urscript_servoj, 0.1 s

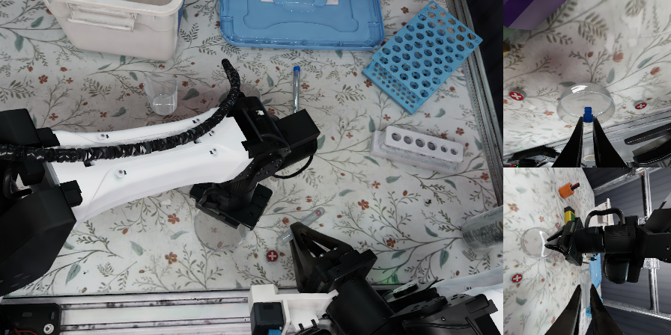R joints 111 47 29 -51 69 -7, 97 -119 175, 82 45 -35, 43 -7 90, 12. L joints -63 122 92 -67 7 -33, 154 -36 45, -15 4 -99, -49 -87 4, 12. Camera -1 3 694, 34 -12 -93, -4 -99 11
servoj([1.9340, 0.8201, 0.5094, -0.8954, 1.2001, -0.1228]) # right
rq_move(222) # right
servoj([-1.0959, 2.1229, 1.6100, -1.1739, 0.1156, -0.5707]) # left
rq_move(222) # left

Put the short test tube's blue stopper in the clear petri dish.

rq_move(255) # right
servoj([-1.1045, 2.1570, 1.6110, -1.1573, 0.0975, -0.5729]) # left
rq_move(255) # left
